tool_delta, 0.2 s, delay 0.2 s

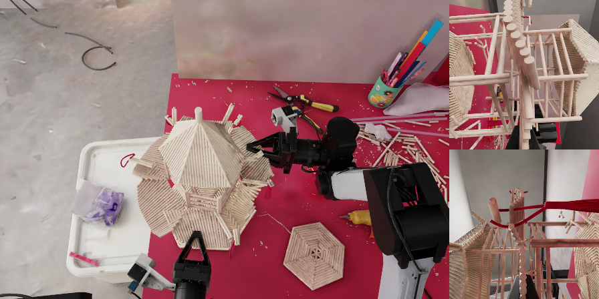R 70 727 419, -100 1 8, 0 100 -3, 5. L -44 725 217, 8 1 100, 5 -100 1, 7. Camera 887, 1 87 50, 100 -1 0

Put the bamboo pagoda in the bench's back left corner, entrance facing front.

R499457499500500499495 L501543499499500497493
